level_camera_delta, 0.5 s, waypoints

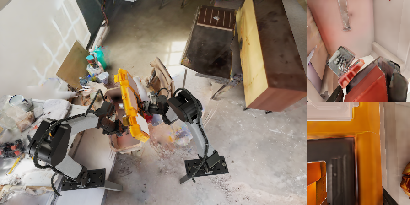R -110 904 490, -93 25 27, 28 95 10, 52. L -216 911 335, 32 95 5, 94 -32 9, 47. Camera 916, -1 87 50, 100 2 0

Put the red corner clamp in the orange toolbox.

R500500500500500500460 L526606517502499523494
